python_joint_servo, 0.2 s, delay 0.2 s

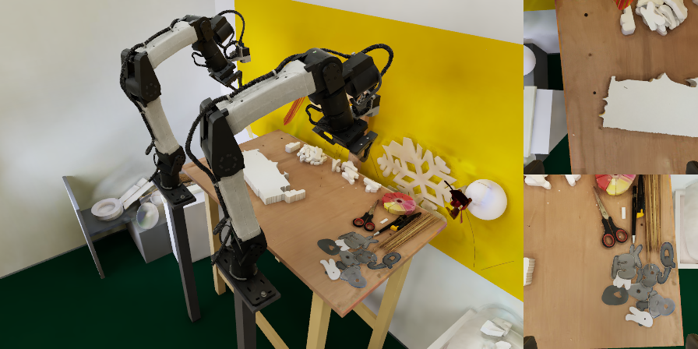R joints -13 78 98 -83 -7 -12, 281 -271 310, 46 2 -89, 2 -100 -1, 94. L joints 15 77 93 -79 11 14, 286 271 296, 48 -8 -87, -5 -100 6, 88. Camera -314 -764 740, 47 68 -56, 82 -57 0
right.servo_j([-0.221, 1.359, 1.712, -1.453, -0.124, -0.207])
right.gripper.move(0.094)
left.servo_j([0.255, 1.342, 1.624, -1.381, 0.199, 0.248])
left.gripper.move(0.088)

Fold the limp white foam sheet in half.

left.servo_j([0.461, 1.348, 1.346, -1.136, 0.506, 0.406])
left.gripper.move(0.071)
